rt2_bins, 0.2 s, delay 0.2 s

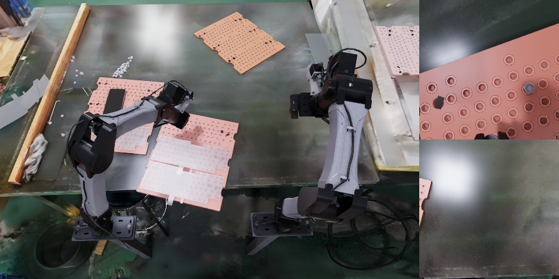R 273 -358 307, 47 -1 -88, -1 -100 0, 92. L 406 45 73, 41 -26 -87, -56 -83 -2, 11. Camera -194 -45 932, 51 -2 -86, -2 -100 1

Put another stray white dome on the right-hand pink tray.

0 128 128 128 128 128 128 0 130 125 119 128 128 129 234
